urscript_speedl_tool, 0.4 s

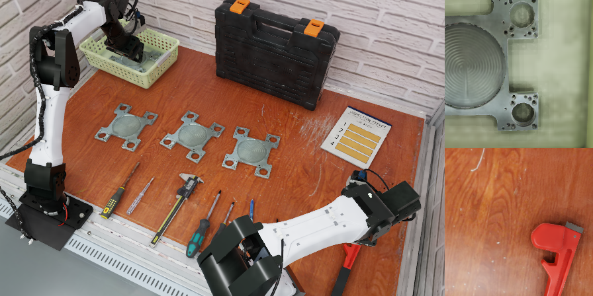R 273 760 351, 10 91 41, 97 0 -25, 55. L -307 795 984, 16 94 29, 87 1 -50, 65. Camera 882, 0 80 60, 100 0 0

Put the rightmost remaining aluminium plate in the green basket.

speedl(in_tool([0.000, 0.000, 0.000, 0.00, 0.00, 0.00]), a=5) # right
rq_move(99) # right
speedl(in_tool([-0.098, 0.060, -0.115, 0.00, 0.07, 0.03]), a=5) # left
rq_move(73) # left
